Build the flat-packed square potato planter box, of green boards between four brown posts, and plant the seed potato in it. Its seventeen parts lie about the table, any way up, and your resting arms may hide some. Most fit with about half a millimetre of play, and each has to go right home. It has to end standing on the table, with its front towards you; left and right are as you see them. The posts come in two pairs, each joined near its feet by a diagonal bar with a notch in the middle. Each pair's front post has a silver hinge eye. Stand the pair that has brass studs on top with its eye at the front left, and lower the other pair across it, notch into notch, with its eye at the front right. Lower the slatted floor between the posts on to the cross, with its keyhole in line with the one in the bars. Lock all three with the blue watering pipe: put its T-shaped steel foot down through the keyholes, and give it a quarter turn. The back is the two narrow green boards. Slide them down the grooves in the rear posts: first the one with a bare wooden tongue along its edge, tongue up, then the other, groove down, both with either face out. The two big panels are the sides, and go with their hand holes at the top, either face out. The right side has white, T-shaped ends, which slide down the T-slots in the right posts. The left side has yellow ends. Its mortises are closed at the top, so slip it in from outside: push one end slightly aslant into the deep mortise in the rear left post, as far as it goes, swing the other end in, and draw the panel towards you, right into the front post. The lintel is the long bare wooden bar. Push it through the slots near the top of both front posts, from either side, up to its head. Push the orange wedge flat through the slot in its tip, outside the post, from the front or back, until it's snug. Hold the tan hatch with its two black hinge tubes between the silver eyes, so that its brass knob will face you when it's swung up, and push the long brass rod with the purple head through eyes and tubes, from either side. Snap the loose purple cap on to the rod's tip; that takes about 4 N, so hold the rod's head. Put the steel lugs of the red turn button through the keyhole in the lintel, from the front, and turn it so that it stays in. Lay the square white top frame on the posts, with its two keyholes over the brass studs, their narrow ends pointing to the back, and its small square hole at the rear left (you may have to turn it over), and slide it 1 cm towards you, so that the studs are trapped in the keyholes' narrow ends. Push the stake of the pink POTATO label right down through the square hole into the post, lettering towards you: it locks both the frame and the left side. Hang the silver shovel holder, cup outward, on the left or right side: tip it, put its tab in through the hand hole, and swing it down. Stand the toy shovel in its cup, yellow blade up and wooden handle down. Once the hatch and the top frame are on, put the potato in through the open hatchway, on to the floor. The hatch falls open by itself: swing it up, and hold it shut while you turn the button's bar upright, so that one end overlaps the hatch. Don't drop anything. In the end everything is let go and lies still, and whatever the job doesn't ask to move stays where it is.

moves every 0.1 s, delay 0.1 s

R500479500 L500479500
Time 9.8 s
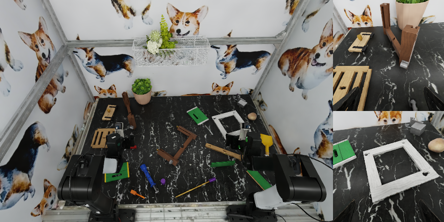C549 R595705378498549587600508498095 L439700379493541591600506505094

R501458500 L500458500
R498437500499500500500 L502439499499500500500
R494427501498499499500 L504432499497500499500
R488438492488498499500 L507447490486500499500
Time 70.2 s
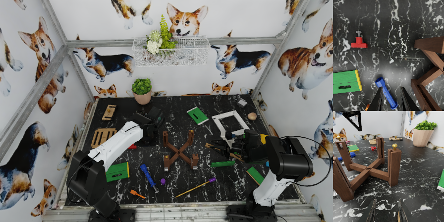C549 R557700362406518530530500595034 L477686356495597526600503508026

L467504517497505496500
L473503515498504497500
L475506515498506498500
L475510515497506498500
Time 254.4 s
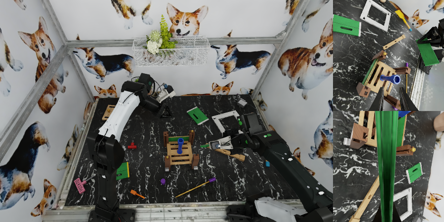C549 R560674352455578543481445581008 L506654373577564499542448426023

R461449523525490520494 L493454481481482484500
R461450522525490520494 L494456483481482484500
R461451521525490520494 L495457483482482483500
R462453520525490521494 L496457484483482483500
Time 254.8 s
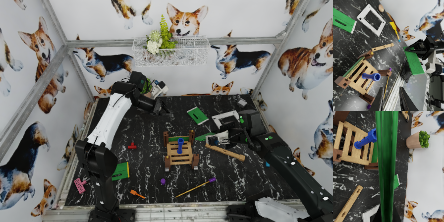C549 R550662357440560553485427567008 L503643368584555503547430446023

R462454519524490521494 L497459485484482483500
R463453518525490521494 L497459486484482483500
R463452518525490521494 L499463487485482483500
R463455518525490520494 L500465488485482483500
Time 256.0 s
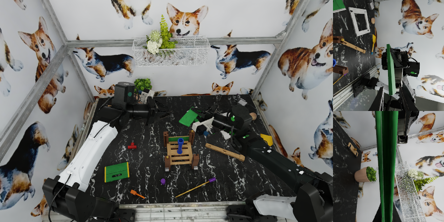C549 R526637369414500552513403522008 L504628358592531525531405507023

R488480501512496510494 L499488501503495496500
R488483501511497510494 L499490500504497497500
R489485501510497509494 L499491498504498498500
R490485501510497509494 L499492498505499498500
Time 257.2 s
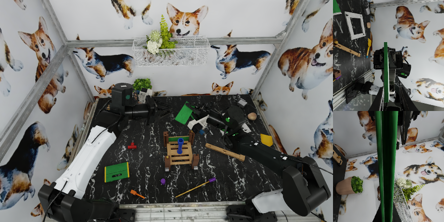C549 R520632371412483544523403509008 L504624358591526531526404506023

R498490500504500504494
R500493502503501503494
R501494501502501502494
R501495501
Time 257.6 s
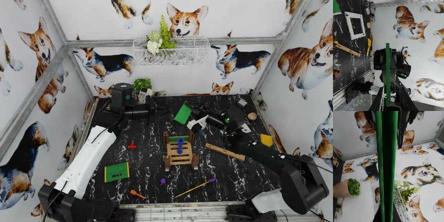C549 R519630370412480543526404507008 L504624358591526531526404506023

R501498501
R500499501
hold
hold
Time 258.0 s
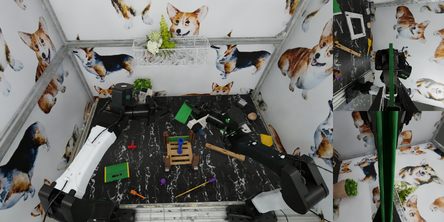C549 R520629371413478543527404505008 L504625358591527531526404507023

hold
R500502500
R500502500
R500502500
R500502500
R500502500
R500502500 L509499500502500501500
R500502500 L518500501502499502500
L523502504502499502500
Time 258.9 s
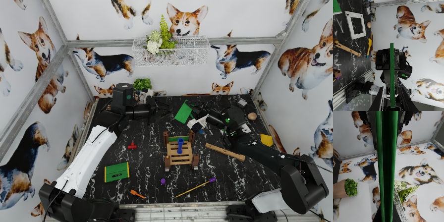C549 R520629371413478543527404505008 L505625358591527530527404507023

L520503508502498501500
L512502511502497500500
L510499511503496499500
L509497510503497498500
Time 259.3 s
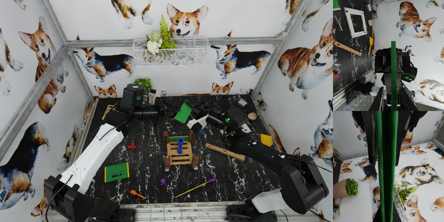C549 R519629371413478544527404506008 L512628358591530529529405507023

L510496508503498498500
L506497508502498498500
L505497507502498498500
L506496507502498498500
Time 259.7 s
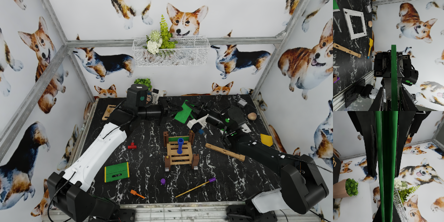C549 R519629371413478544527404506008 L515628360591530530529405507023

L508496506503499498500
L509498507
L506496506502499499500
L503494505502499498500
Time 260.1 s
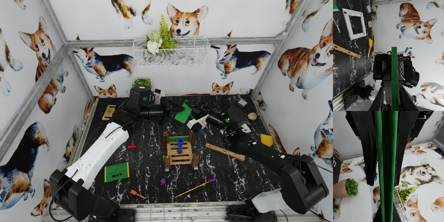C549 R519629371413478544527404506008 L517629361591530530529405507023

L501493504503498498500
L500494503502499498500
L500495503
L500495502
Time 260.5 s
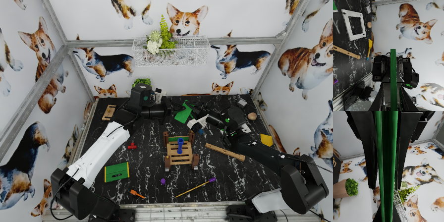C549 R519629371413478544527404506008 L517629361591530530529405507023

L500496502
L500497502
L499498501
hold
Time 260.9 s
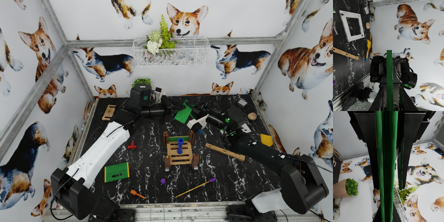C549 R519629371413478544527404506008 L517628362591528531528404505023

hold
hold
L500501499500500501477
L500501499500500500477
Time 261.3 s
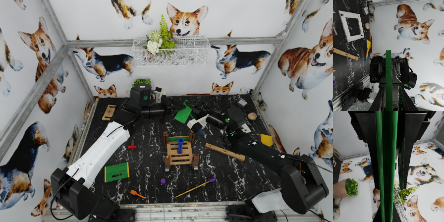C549 R520629371413478544527404505008 L517628362591528531528404505016

L500500500500500500492
R499502500 L500499500501500500494
R499502500 L500500500501500500494
R499502500 L500499500501500500494
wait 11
R500502500500500500514
R500502500499500500514
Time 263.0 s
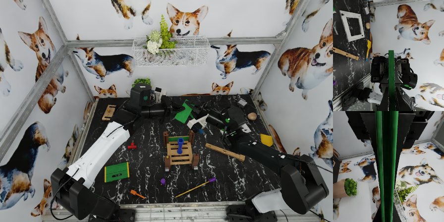C549 R520629371413478544527404505008 L517628362591528531528404506007

R510504496500500500512
R519505492 L500501498
R520504491 L500502498
R521502490
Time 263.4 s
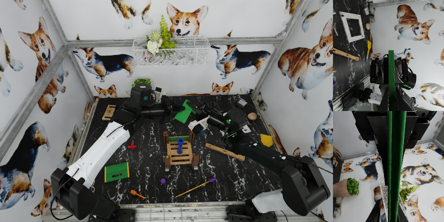C549 R522631369412479543526404506020 L518628362591528531528404505008

R518500490
R518500490
R516499490 L500498500
R513498492 L500498500
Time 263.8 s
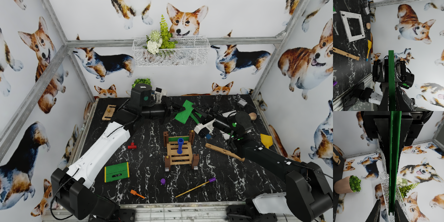C549 R527633367412480543525403506020 L518628362591528531528404505008

R512497492 L500498500
R512498493
R512497493
R512494493
